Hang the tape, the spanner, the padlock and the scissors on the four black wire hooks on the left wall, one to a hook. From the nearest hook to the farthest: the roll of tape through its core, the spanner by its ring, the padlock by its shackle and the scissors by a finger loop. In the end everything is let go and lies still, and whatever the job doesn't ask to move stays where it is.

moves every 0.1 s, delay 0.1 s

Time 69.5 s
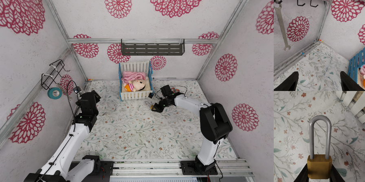C550 R528683358448584516550515585035 L419637354448528581577475558077

R468446502507505529490 L538504492502527487500
R468444501507504530490 L537504491502526487500
R468443500506503530490 L537502491503527487500
R468442498505502530490 L538501491503527486500
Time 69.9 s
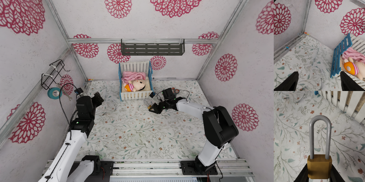C550 R522679355432570520554529579035 L429638352475531592586463536077

R468441498505500530490 L539499490503527486500
R469440498505499530490 L540498490503527486500
R470439496504497530490 L541497489504528486500
R470438495504496530490 L540497488504528486500
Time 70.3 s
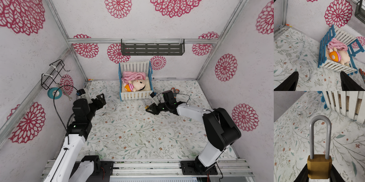C550 R516674352419555520549545575035 L438639350501532595587453515077

R470436493504494530490 L540494488505528486500
R471437491504492529490 L541490488506528486500
R471438490503490528490 L541487488508528486500
R472441489502489526490 L540487488508528487500
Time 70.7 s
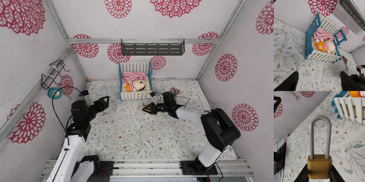C550 R510667349408536515535560572035 L448640347528530591581442495077

R473446488500487524490 L539488488507528487500
R474452486499486522490 L538488487507528487500
R474453485498485521490 L537487486507527487500
R474450484499484520490 L537487485507527487500
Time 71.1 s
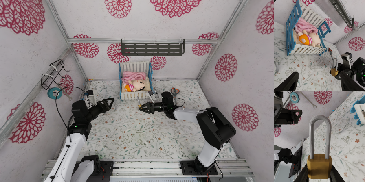C550 R504660346402521505518569570035 L457640346549524584571433477077

R475447485501483519490 L536486485508527487500
R477445487503483517490 L534486484508526488500
R483450490505487515490 L528486485508521490500
R486456490505489512490 L526485484508519491500
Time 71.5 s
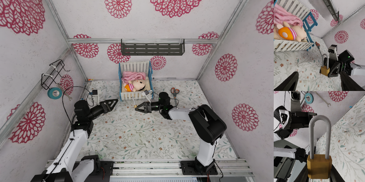C550 R496655342401507490499578563035 L465640344569516571555426463077

R488461491505490511490 L524485485507518492500
R488464492506491510490 L521488486506516493500
R490467495507493509490 L517489487506513495500
R492468495507494508490 L516490487506512496500
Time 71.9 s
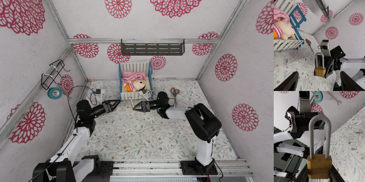C550 R492650339402499478487580558035 L471638343580507560542423453077

R492469496507495508490 L515491487505511496500
R492469496507495508490 L515493488504512496500
R493472496507496507490 L512494488504509496500
R493473497507497507490 L511495489504508497500
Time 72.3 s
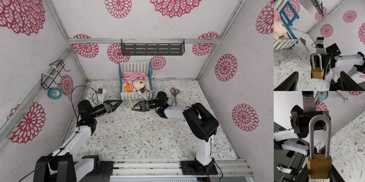C550 R491647338404497473481581556035 L474637342585503553535422448077

R494473498507497507490 L510494488504508497500
R494475499508498507490 L509494490503507498500
R496476500508499506490 L507495491503505499500
R497477500508500506490 L506496491502504499500
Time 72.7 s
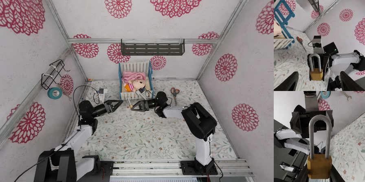C550 R490646337405496470479581555035 L476637341587500550531422446077

R497477501508501506490 L505496491502504499500
R497477501508501506490 L505496491502503499500
R497479501507501505490 L505497492502503500500
R498484500505501504490 L504498493502503500500
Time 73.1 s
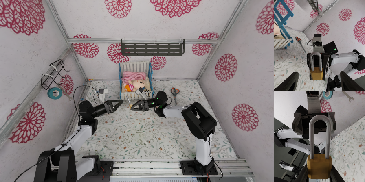C550 R489644337405494469477579557035 L476637341587500548530422445077

R499489500503501503490 L502497495
R500492501502501502490 L501497496
R500493501 L500497497
R500495501 L500498499
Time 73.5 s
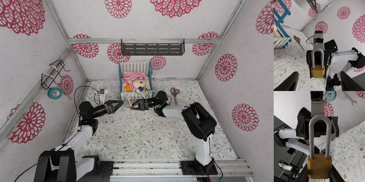C550 R489642337405493469475576559035 L477636339589499546529423443077

R501496500
R501497500
R501497500
R501497500
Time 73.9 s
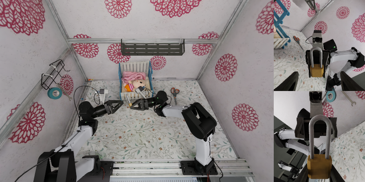C550 R489641337405493469475576560035 L477636339589499546529423442077

hold
hold
hold
hold
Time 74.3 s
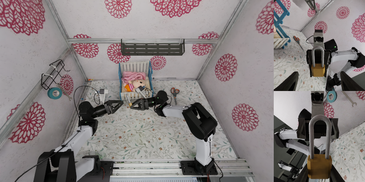C550 R489640337405493469474576560035 L477636339589498546529423442077

hold
L501501501
L502501502
L505501503500499499500
L507502504500498499500
L505501504
L504500505500497499500
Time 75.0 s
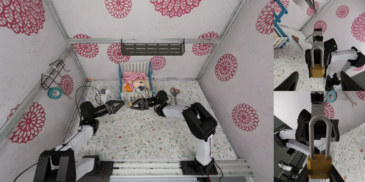C550 R489640337405493469474576560035 L479636339589498545528423442077

L504501507500496499500
L504501506500497499500
L504501507500496499500
L505500507500496499500
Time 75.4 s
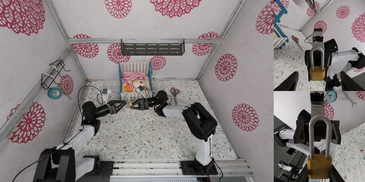C550 R489640337405493469474576560035 L481637339589498546528423443077

L504500506500496499500
L505500507500497499500
L504500508501496499500
L504499507501497499500
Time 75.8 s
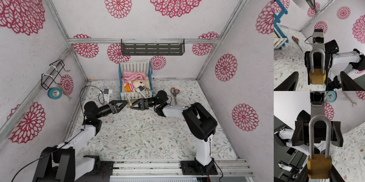C550 R489640337405493469475576560035 L483637340588498547528423443077

L505497507501497499500
L505496507501497499500
L504496507
L504495508502498500500
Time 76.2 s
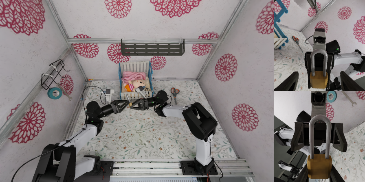C550 R489640337405493469475576560035 L485638341588498547528422444077

L505493509502498500500
L505492509503498500500
L505491510503498500500
L505491510503497500500
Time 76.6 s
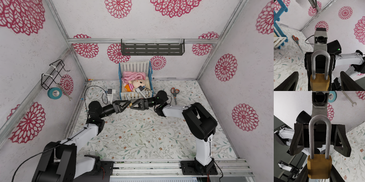C550 R489640337405493469475576560035 L487639341588499547528421445077

L504492509503498500500
L503492508503498500500
L502492508503498500500
L502491507504498500500
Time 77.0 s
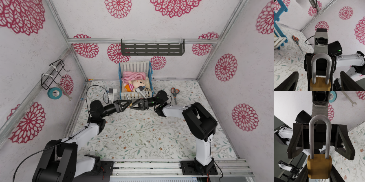C550 R489640337405493469475576560035 L489639343588499548529421446077

L501491507504498500500
L500491507504498500500
L500491506504498500500
L500490506504498500500
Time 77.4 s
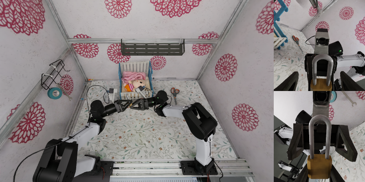C550 R489640337405493469475576560035 L489639343588499548529421446077

L500490505504498500500
L500492504504499500500
L499496503
L500498501
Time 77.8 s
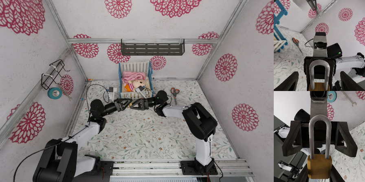C550 R489640337405493469475576560035 L489637344587498549529422445077

hold
hold
hold
L500499500500500500460
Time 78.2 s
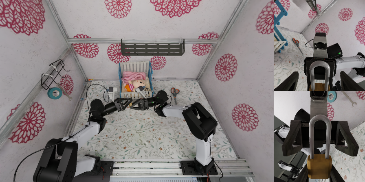C550 R489640337405493469475576560035 L489637344587498549530423444077

L499499500500500500460
L499499500500500500460
L500500500500500500462
L500500500500500500472
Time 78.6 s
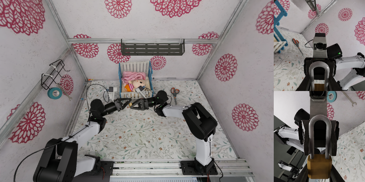C550 R489640337405493469474576560035 L489637344587497549530423444028

L500500500500500500473
L500500500500500500473
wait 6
R500500500500500500540
R500501500500500500540
R500501500500500500539
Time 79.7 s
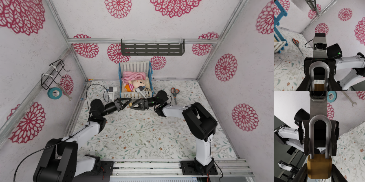C550 R489640337405493469474576560057 L489637344587497549530423444028

R500501500500500500508
hold
hold
hold
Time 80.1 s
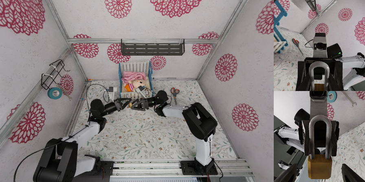C550 R489640337405493469474576560080 L489637344587497549530423443028

hold
R503501500
R505501501
R510503504499501499500 L497500499
R515504505 L494500498
R521506511497504499500 L489500497499497501490
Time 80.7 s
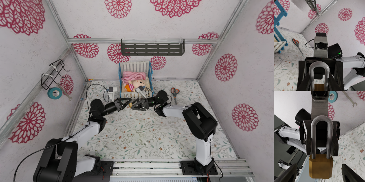C550 R490640337405492469474575561080 L489637344587497549530423443028

R525507512496506498500 L483500498499494502490
R526508515495509498500 L476499499499490505490
R526507517495511498500 L472501500498488507490
R524508521494514497500 L468505505497483509490
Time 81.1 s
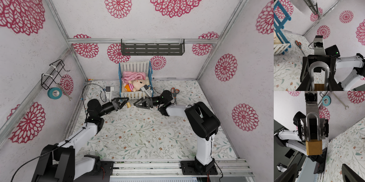C550 R496642341404493474478577560080 L485635345585498553533424444028

R522511525492518496500 L467507510495480510490
R520515527491520494500 L466507514495477511490
R519518529491522493500 L465504516495476512490
R520521530491522492500 L464502517496474512490
